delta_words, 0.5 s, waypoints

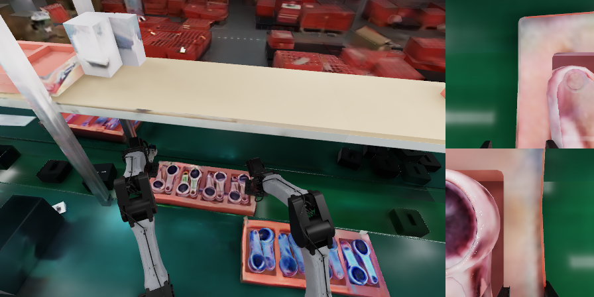R 176 849 561, 4 91 41, 99 1 -12, 23. L -314 833 638, 2 93 37, 99 2 -11, 39. Camera 871, 2 71 70, 100 -3 0

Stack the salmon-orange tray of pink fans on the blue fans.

R right 3 up 1 tipright 1 close 23 L right 4 down 2 near 3 tipnear 1 cw 1 tipright 1 close 10
